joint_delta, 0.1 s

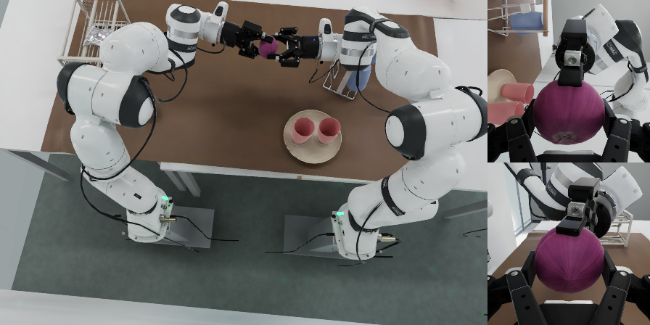R joints 4 7 12 -125 97 100 -133, 485 -10 281, -8 100 0, 100 8 0, 70. L joints -33 11 11 -116 -90 96 34, 483 -13 281, -23 -97 -9, 2 -10 100, 71. Camera -217 21 1193, 31 2 -95, 8 -100 1

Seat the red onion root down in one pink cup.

R503498498497500501500460 L499501501502501500499517
